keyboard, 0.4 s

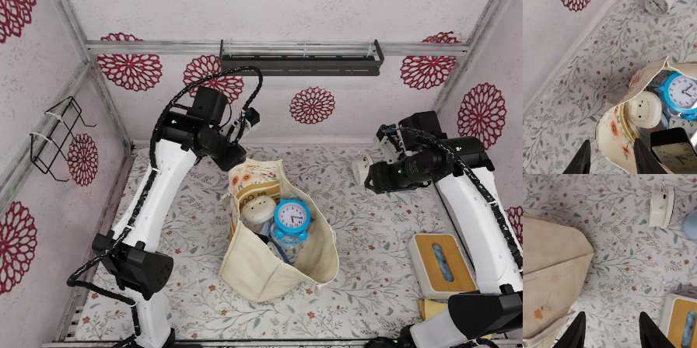R 287 586 461, -18 88 44, 97 9 20, 49. L -62 569 538, 35 80 49, 64 18 -75, 41. Camera 891, 0 77 64, 100 0 0

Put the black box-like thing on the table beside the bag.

R> a97 r22 s46 i1 q16 j2 x17 L> x1
